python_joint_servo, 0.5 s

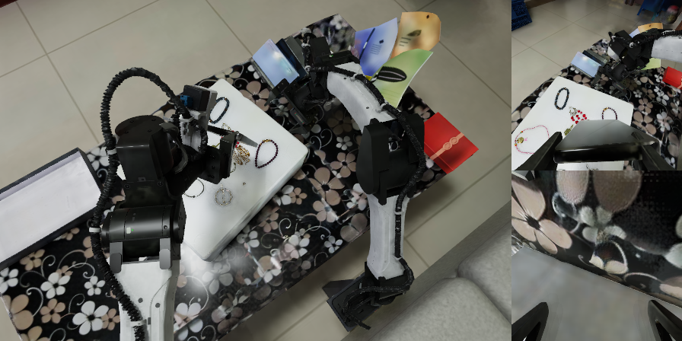R joints -19 134 112 -61 -33 55, 484 -294 56, 28 49 -83, -89 -21 -42, 94. L joints -29 104 109 -39 27 10, 408 -82 328, 43 -75 -50, -83 -55 10, 65. Camera 162 6 837, 28 -19 -94, -55 -83 1
right.servo_j([-0.324, 2.331, 1.946, -1.057, -0.582, 0.964])
right.gripper.move(0.094)
left.servo_j([-0.509, 1.810, 1.908, -0.686, 0.468, 0.173])
left.gripper.move(0.065)

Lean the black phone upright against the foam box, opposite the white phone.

right.servo_j([-0.258, 2.132, 1.626, -0.872, -0.562, 1.078])
left.gripper.move(0.024)
